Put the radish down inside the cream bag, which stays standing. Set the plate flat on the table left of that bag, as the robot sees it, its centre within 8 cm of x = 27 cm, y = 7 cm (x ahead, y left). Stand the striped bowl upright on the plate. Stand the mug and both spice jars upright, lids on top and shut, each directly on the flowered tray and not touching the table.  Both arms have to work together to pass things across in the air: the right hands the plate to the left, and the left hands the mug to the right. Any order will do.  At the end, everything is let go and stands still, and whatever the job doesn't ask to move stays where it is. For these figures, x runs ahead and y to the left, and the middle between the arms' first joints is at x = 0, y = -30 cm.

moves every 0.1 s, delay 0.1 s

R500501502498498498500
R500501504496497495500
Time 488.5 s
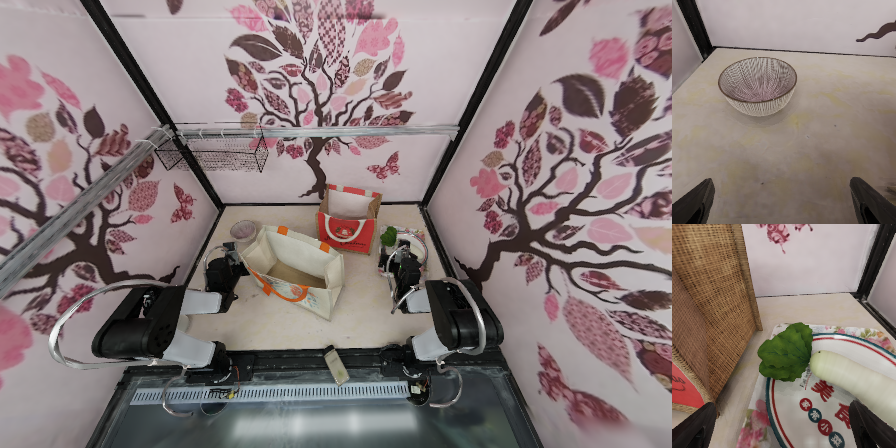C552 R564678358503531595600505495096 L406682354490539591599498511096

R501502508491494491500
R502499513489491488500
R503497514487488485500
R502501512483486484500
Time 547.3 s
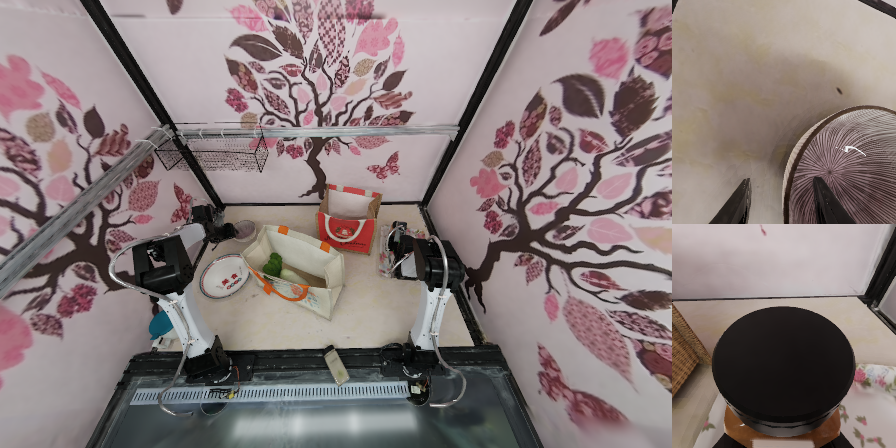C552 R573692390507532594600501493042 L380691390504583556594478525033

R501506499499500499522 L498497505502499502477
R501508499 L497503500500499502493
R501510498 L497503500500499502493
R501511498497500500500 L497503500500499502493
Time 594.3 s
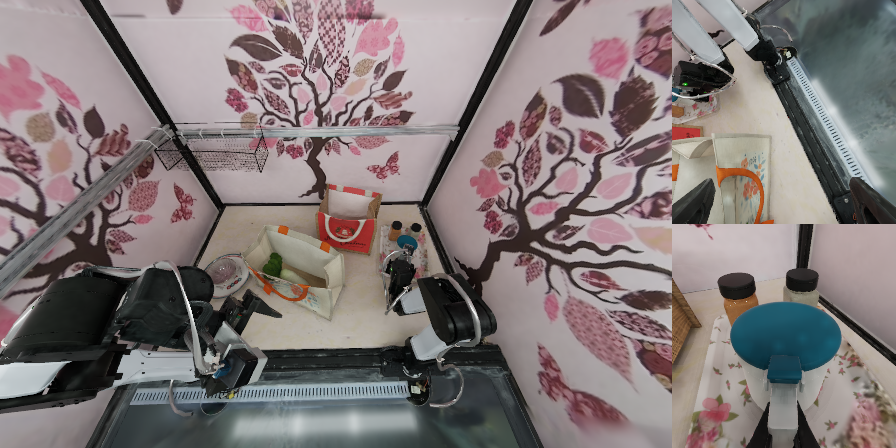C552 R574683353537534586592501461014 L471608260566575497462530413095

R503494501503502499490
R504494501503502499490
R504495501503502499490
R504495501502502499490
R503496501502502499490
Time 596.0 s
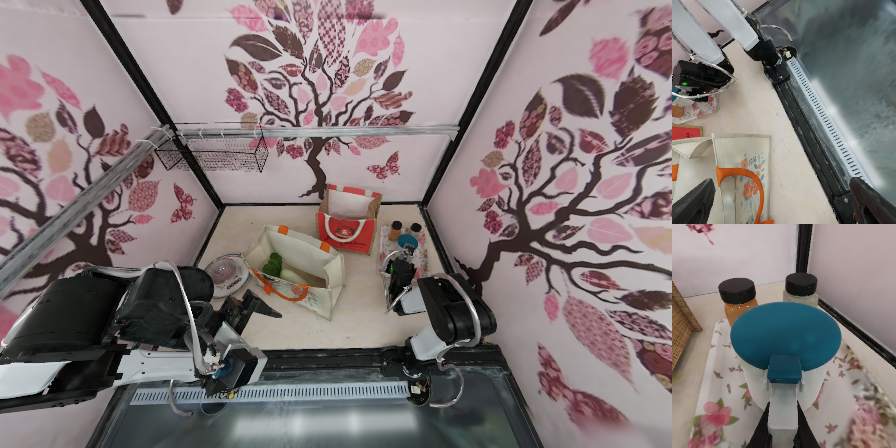C552 R574682353537533587592501460014 L471608260565576497462530413095

R499507503504510497490
R498505505507513497490
R500502507509513497490
R501499507510512498490
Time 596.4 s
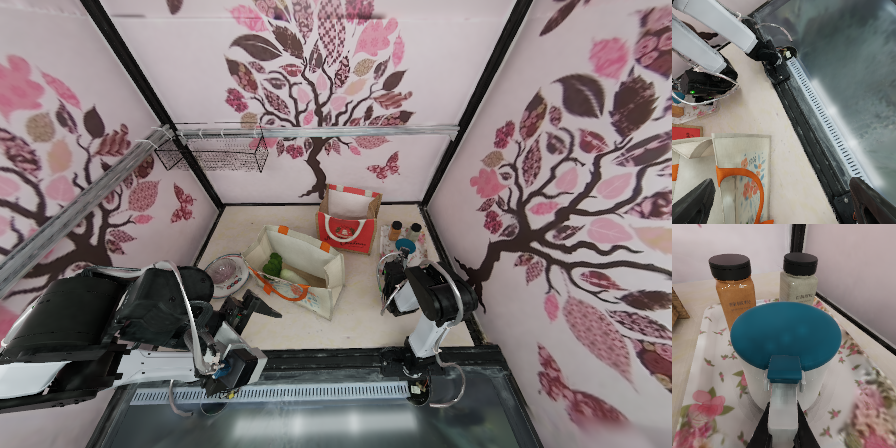C552 R572688353544533584589497455014 L471608260565576497462530413095

R504501504508509499490
R504503501505506500490
R504503501503504500490
R503505500501503500490
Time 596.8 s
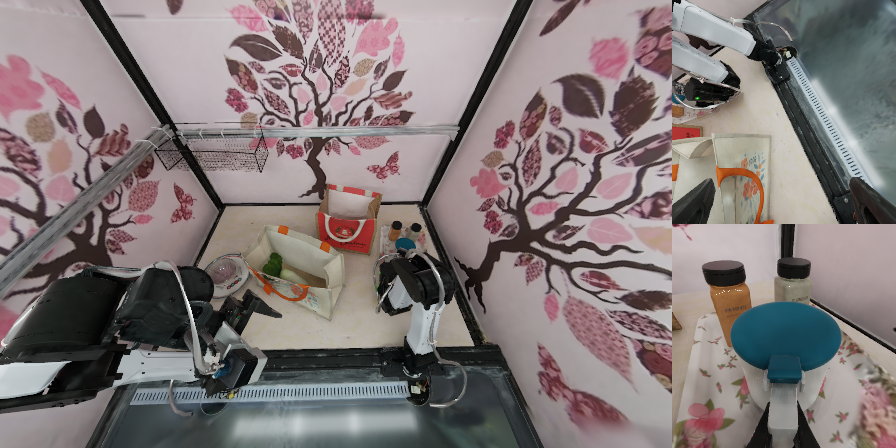C552 R572690354549527583586499449014 L471608260565576497462530413095

R502504500501503500531
R502504500500502499531
R502503500499502499524
R501503501
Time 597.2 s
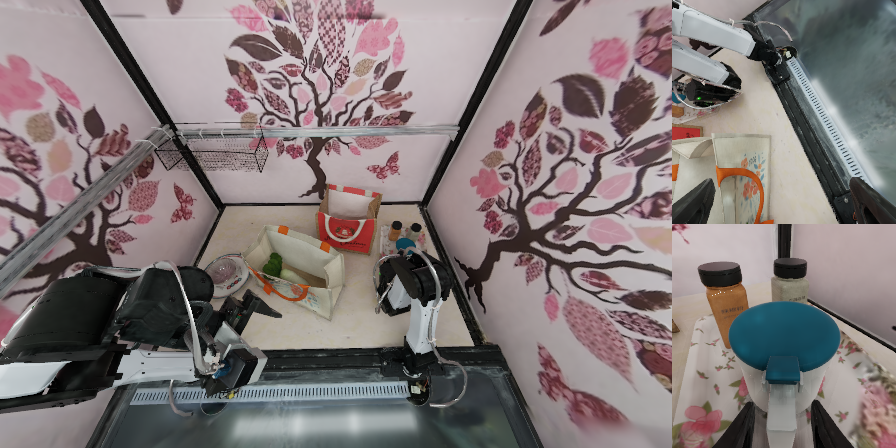C552 R573690354550526582585500448043 L471608260565576497462530413095

R501503500
R501503500
R498500496497501500500
R496497493496501501500
R492489486493501503500
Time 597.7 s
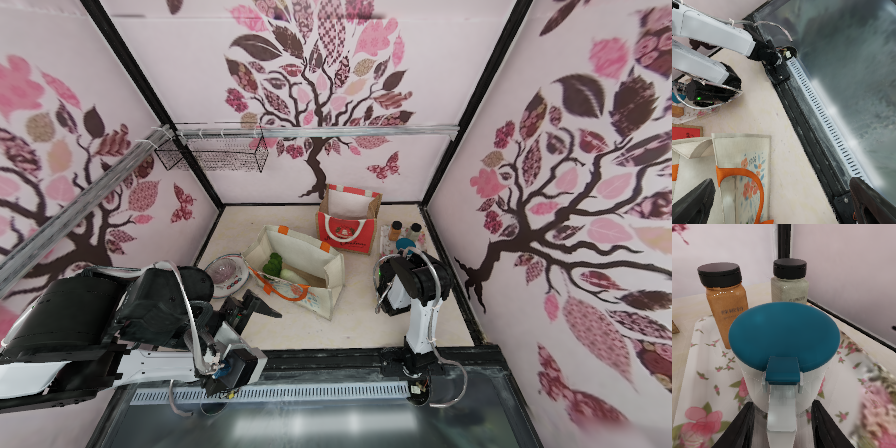C552 R572690354550526582585501448043 L471608260565576497462530413095

R491485480490501504500
R493477478486502503511
R497476477482502502511
R500481480480503500512
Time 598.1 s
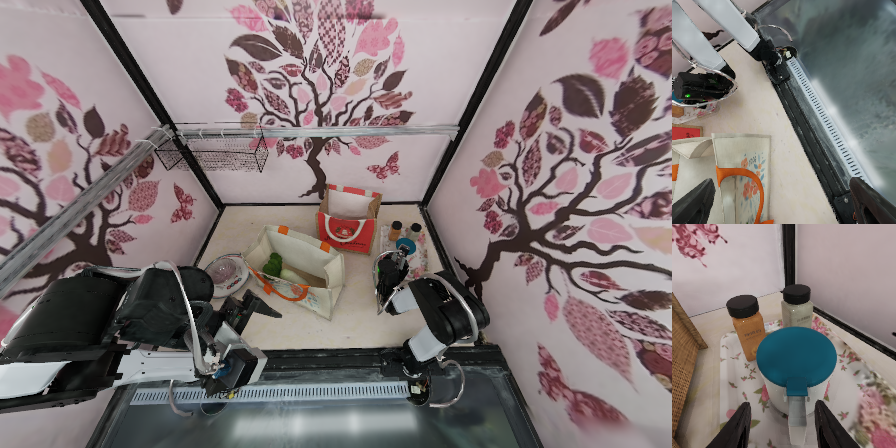C552 R568677352547528584586509449050 L471608260565576497462530413095

R501487482480502499506
R503506484480502497500
R504516485482501496500
R503517488487501496500
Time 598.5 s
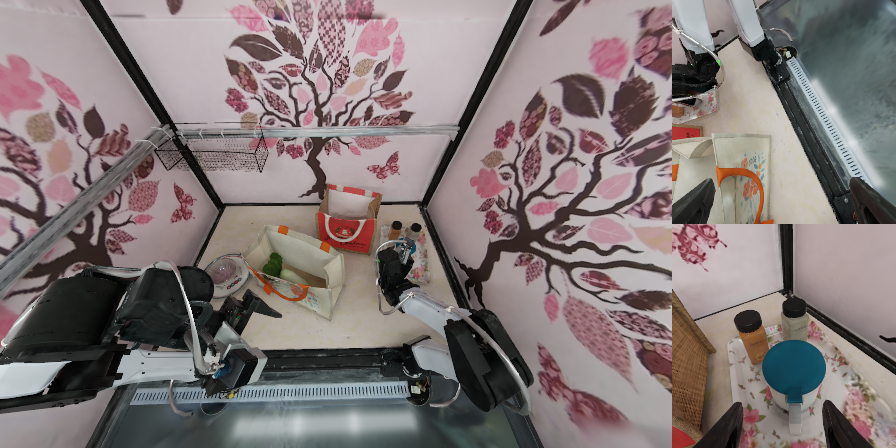C552 R568668349547536580585507447059 L471608260565576497462530413095

R502510493492501498500
R501504496495500498500
R500502497496500499500
R500501498497500499500
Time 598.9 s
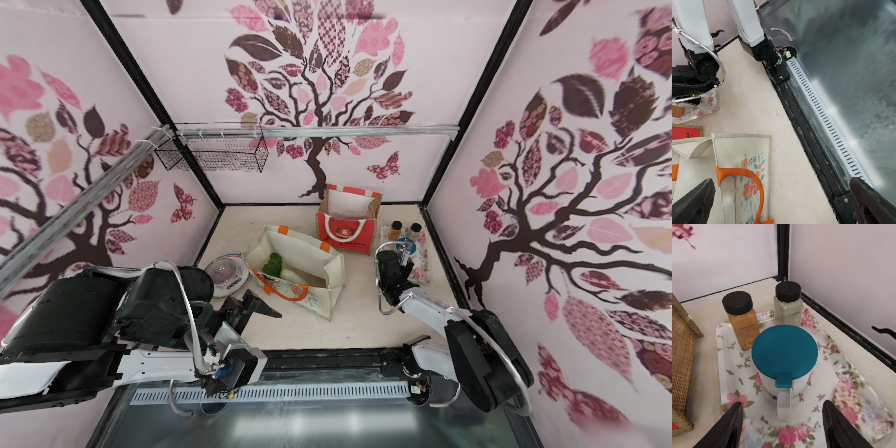C552 R568672347548541578585502447059 L471608260565576497462530413095

R500500498497500499500
hold
hold
hold
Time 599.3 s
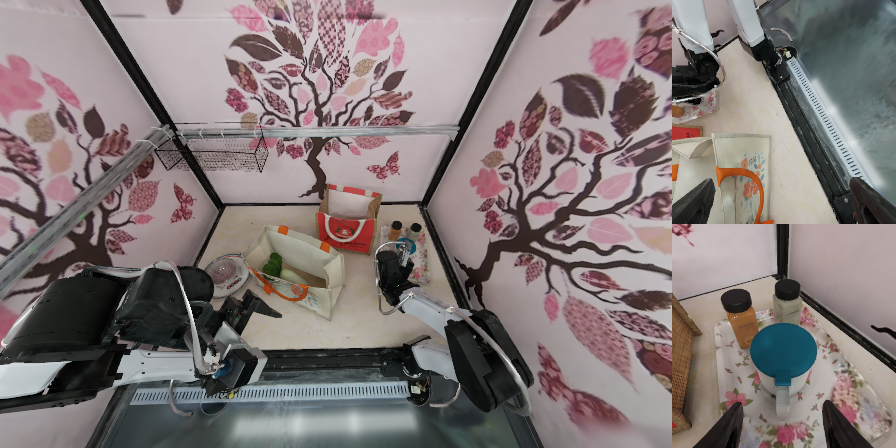C552 R568672347548542577585501447059 L471608260565576497462530413095

hold
hold
R499497500
hold
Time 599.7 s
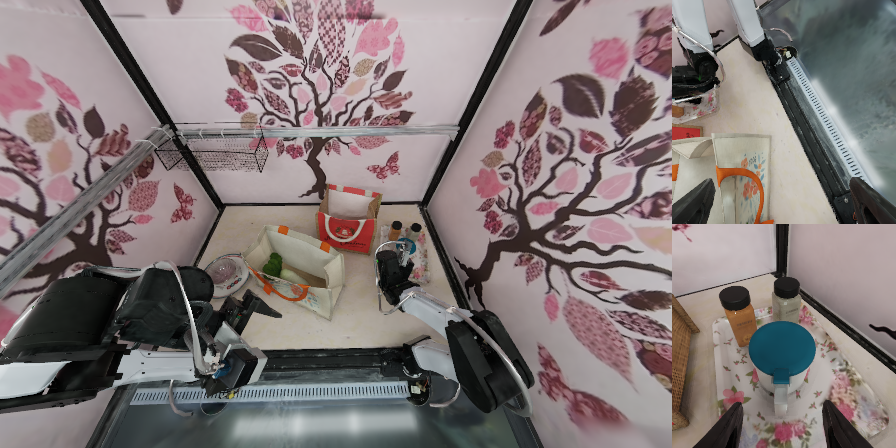C552 R568672347549543576585499447059 L471608260565576497462530413095

hold
hold
hold
hold
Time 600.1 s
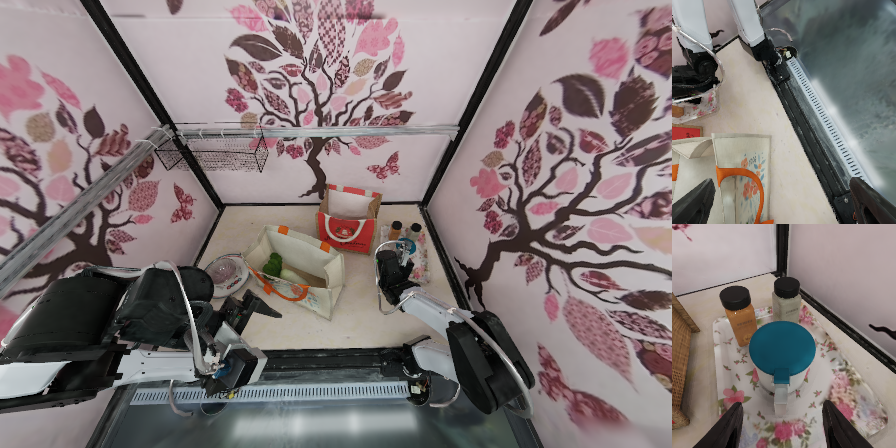C552 R568672347548543576585499447059 L471608260565576497462530413095

hold
hold
hold
hold
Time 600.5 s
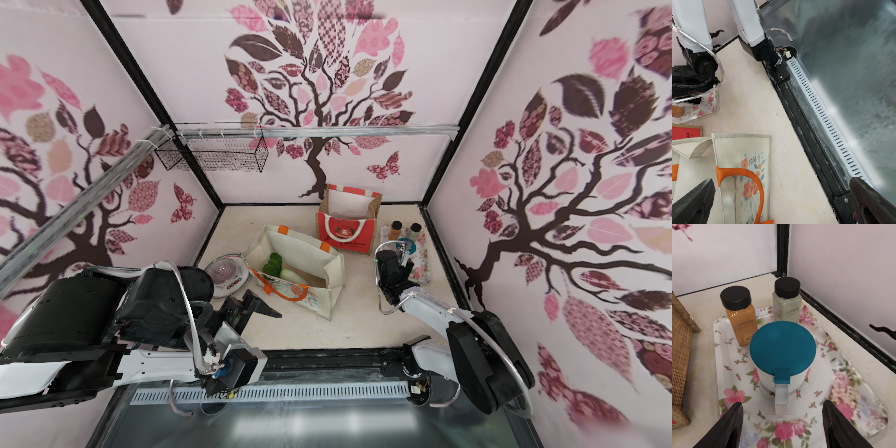C552 R568672347548543576585499447059 L471608260565576497462530413095

hold
hold
hold
hold
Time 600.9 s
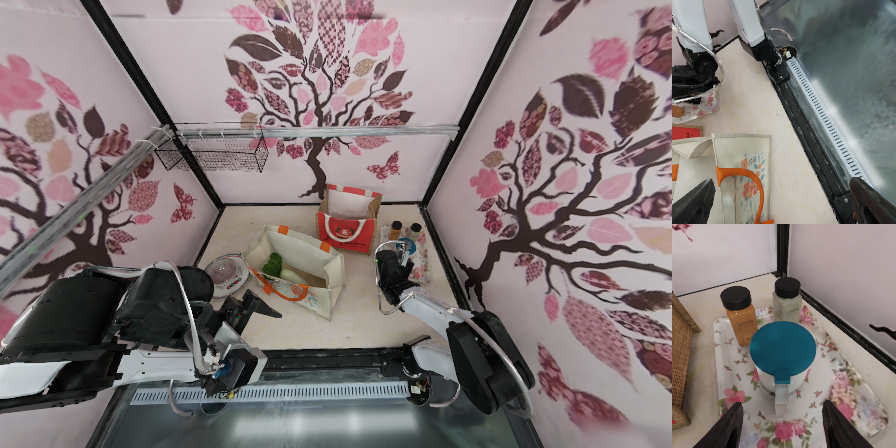C552 R568672347548543576585499447059 L471608260565576497462530413095

hold
hold
hold
hold
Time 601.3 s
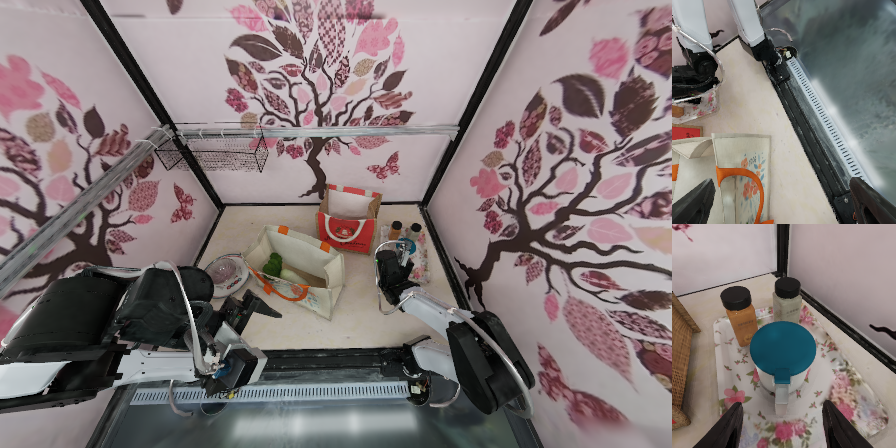C552 R568672347548543576585499447059 L471608260565576497462530413095

done
